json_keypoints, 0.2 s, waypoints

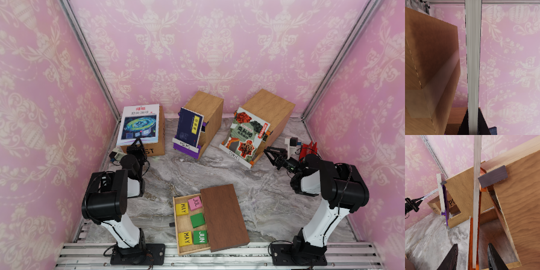R 395 -239 146, 66 75 -1, 68 -61 -41, 32. L 433 359 168, 99 12 0, 0 0 100, 8. Camera -122 61 885, 63 0 -77, 0 -100 0
{"right": {"points": [315.5, -328.3, 147.5, 377.7, -222.9, 157.1, 412.8, -254.4, 135.8]}, "left": {"points": [313.4, 344.5, 167.7, 432.5, 359.0, 181.7, 432.6, 358.9, 154.1]}}

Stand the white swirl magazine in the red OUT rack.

{"right": {"points": [308.0, -314.1, 183.9, 367.1, -207.0, 194.8, 401.2, -235.9, 167.1]}, "left": {"points": [314.5, 343.8, 183.0, 433.3, 358.1, 196.0, 433.8, 358.2, 176.0]}}
